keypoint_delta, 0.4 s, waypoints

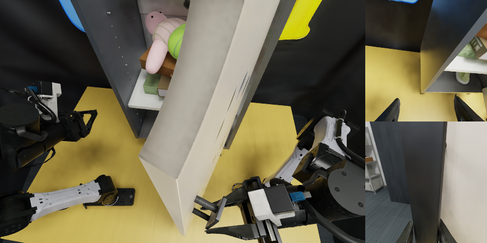R 42 346 35, -99 0 -12, -12 0 99, 28. L -281 417 302, 28 45 85, 95 -25 -18, 65. Camera 834, -1 84 55, 100 2 0

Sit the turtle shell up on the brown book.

R438501497491504582507504526 L493510488498506500489509495
